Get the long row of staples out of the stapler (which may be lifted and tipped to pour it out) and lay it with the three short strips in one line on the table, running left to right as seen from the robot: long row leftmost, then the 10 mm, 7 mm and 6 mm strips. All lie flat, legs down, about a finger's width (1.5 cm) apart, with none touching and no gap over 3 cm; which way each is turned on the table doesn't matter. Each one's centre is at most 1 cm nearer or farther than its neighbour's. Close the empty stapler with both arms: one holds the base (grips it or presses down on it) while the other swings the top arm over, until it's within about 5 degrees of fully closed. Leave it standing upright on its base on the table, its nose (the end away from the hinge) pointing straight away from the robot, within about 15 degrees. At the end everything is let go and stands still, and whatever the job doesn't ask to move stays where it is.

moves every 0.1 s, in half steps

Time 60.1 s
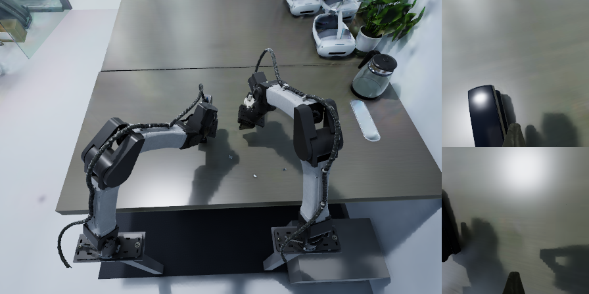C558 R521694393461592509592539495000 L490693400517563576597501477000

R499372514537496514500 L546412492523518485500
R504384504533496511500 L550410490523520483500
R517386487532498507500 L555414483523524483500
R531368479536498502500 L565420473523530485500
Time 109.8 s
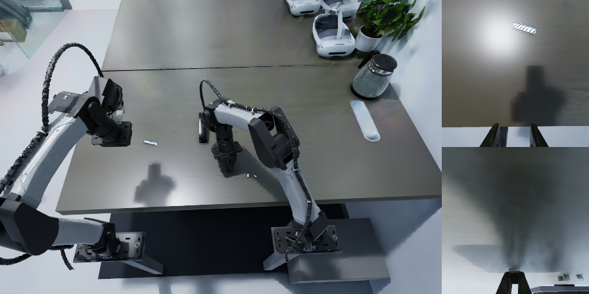C558 R510705352515589457596499530009 L427660353499596527600500503028

R492502510
R494502508
R496502508
R498502508
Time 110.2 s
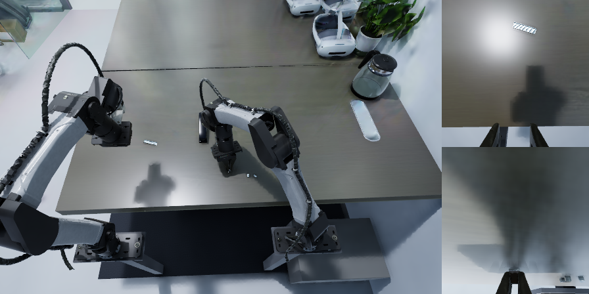C558 R509705352513589457596500529009 L427660353499596527600500503028

R500502508
R500502506
R500502506
R500502506
R500502506
R500502506
R500502504
R500502504
R500502504
R500502506
R502502502502500500522
R502500500500500500522
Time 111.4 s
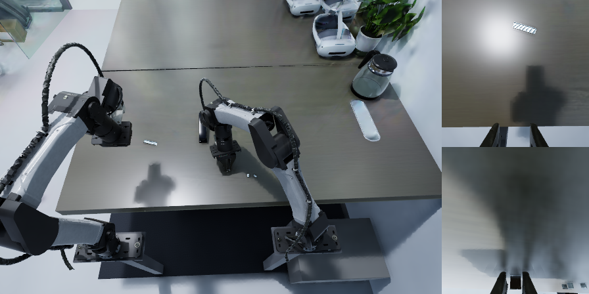C558 R508706354511591460596501529016 L427660353499596527600500503028

R506496492496500496514
R516496489496498492500
R514496493496498492500
R514496495496498492500
R508492504502498494500
R505486512510498496500
R501486516526498501500
R499484520540500504500
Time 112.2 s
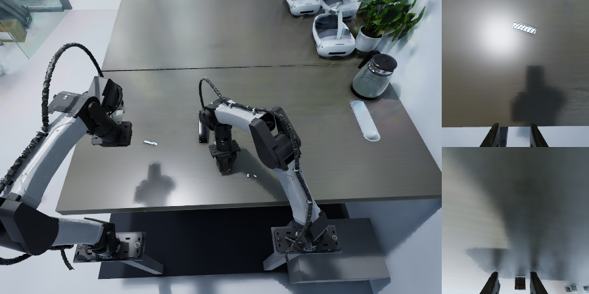C558 R506706355508593465596503529029 L427660353499596527600500503028

R503482518550500508500
R503482516552500508500
R506480508552502508500
R506478508552504508500
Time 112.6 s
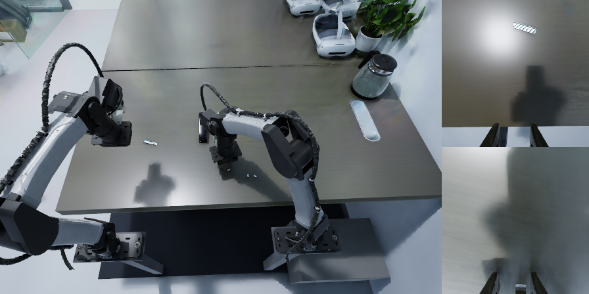C558 R505706356500600491595503531029 L427660353499596527600500503028

R506474508552504510500
R506472510552506510500
R506472510553506512500
R508472510555506512500
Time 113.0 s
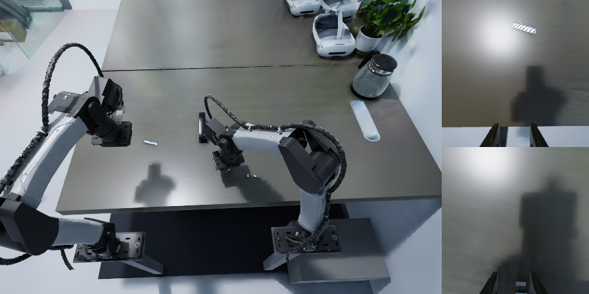C558 R506705355492598516595502532029 L427660353499596527600500503028

R507474512555506512500
R505472514555506512500
R503470516557508511500
R503470516557508511500
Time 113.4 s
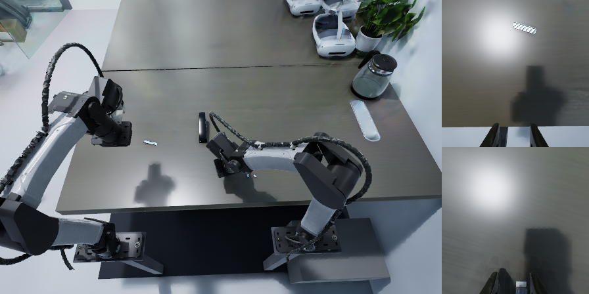C558 R506704355485590541594501533029 L427660353499596527600500503028

R505472516557508513500
R505472516559510515500
R511478512555510515500
R508482508551510514500
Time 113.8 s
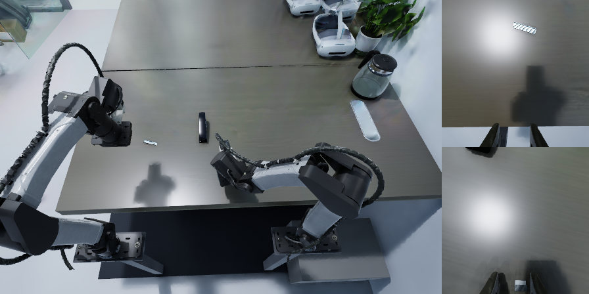C558 R506704354480578559594499533029 L427660353499596527600500503028

R507478514537510510500
R505478514526510509500
R507484512518508505500
R516500501514506499500
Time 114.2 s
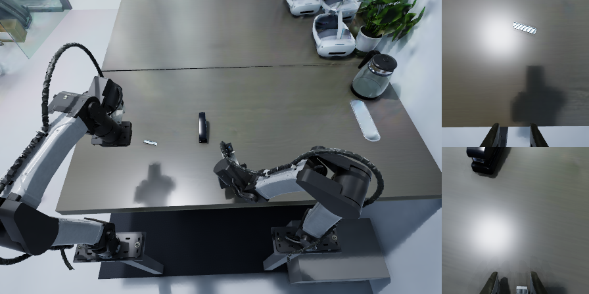C558 R506703354475566571595502532029 L427660353499596527600500503028

R520510495510506496500
R522514493510506496500
R520514493508506494500
R520512497506506494500
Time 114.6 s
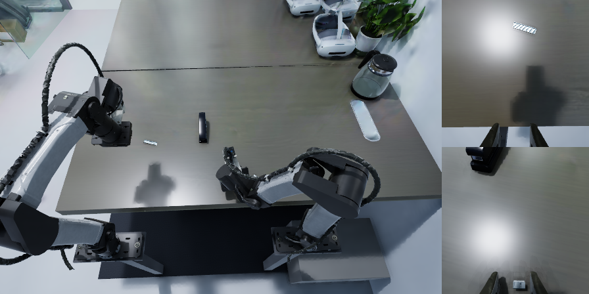C558 R507704353474563574595502531029 L427660353499596527600500503028

R516506501504506494500
R516506501502506492500
R516508499500504490500
R518510497500504490500
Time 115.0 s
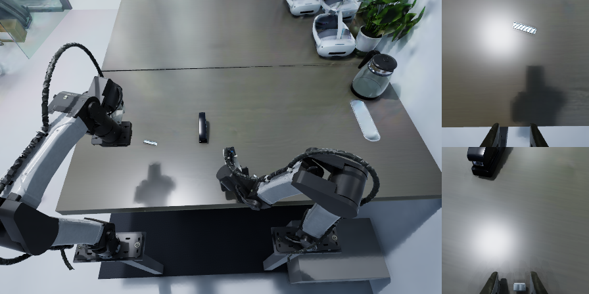C558 R507703354474561575595503531029 L427660353499596527600500503028

R518512497498504490500
R514512495498502490500
R512510495498502492500
R506506498
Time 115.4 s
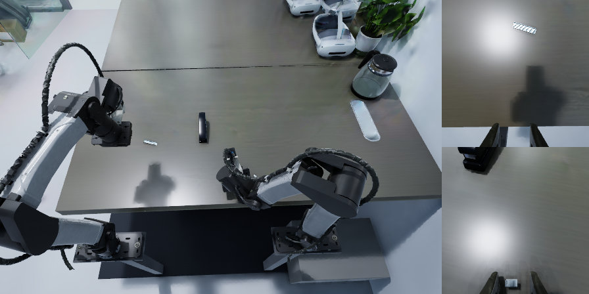C558 R509705353478562575596499529029 L427660353499596527600500503028

hold
hold
hold
R496498500
R496498500
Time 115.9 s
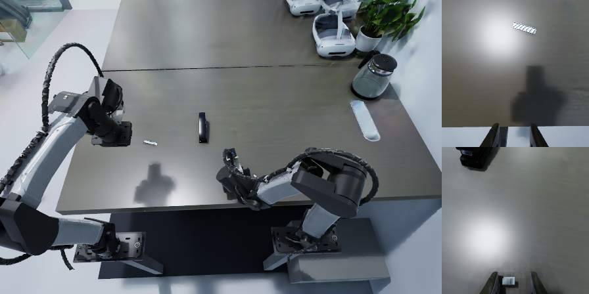C558 R509705353479563575596498529029 L427660353499596527600500503028

R496498500
R496498502
R498496502
R498496502
R496496502
R496496502500500502477
R498496502500500502477
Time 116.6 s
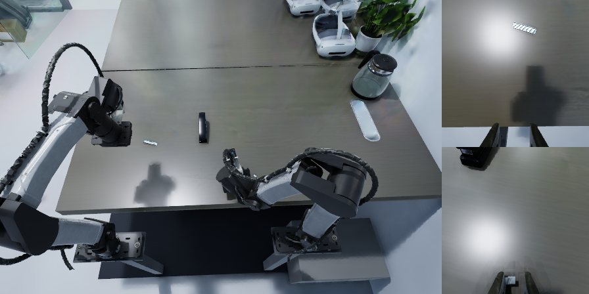C558 R509705353479563575596498529014 L427660353499596527600500503028

R498496502500500502488
R498496502
R496496502
R496496500
R498482500504498508500
R500468502507500512500
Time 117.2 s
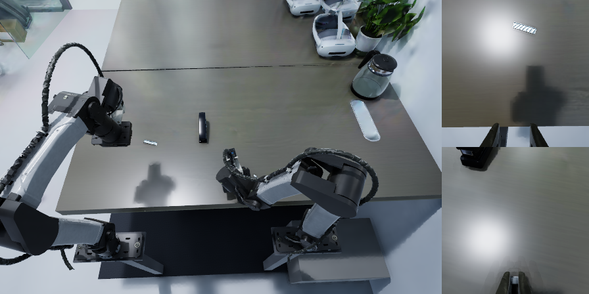C558 R509704353478562575596499529009 L427660353499596527600500503028

R514470493500508510500
R531480485494516502500
R545502474478524493500
R549512468467528485500
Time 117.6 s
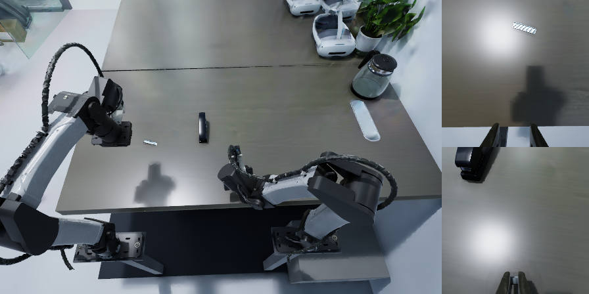C558 R511700352480564575597504522009 L427660353499596527600500503028

R541512468457526484500
R539514468451522484500
R540520464445516485500
R542526462439512485500
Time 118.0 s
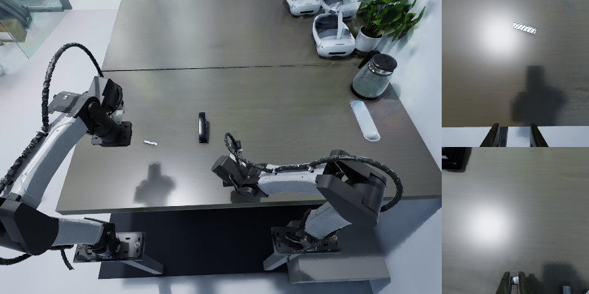C558 R513699351490577563599504511009 L427660353499596527600500503028

R538526462437508485500
R534524460435504487500
R530528459433502487500
R532530454431500487500
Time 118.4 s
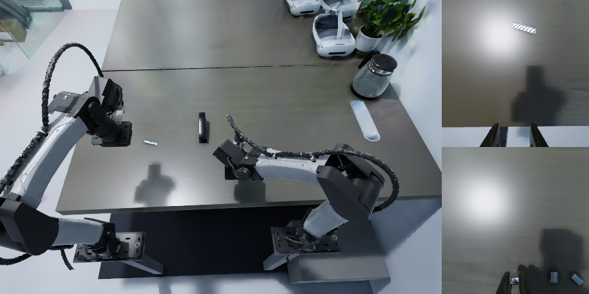C558 R516699350495591541600503504009 L427660353499596527600500503028

R528528453431496487500
R526524453431494489500
R524520453432494491500
R524518455432494491500
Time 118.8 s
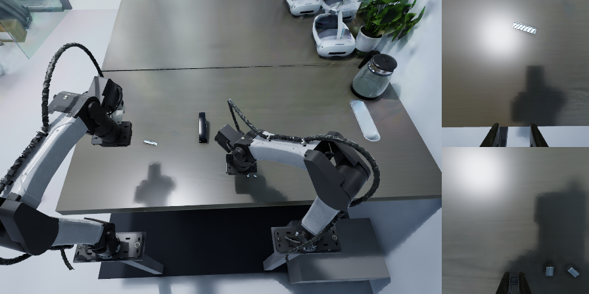C558 R517701349497599516600502502009 L427660353499596527600500503028

R522516457434492493500
R520514459434492493500
R518510461442492495500
R514508463448494494500
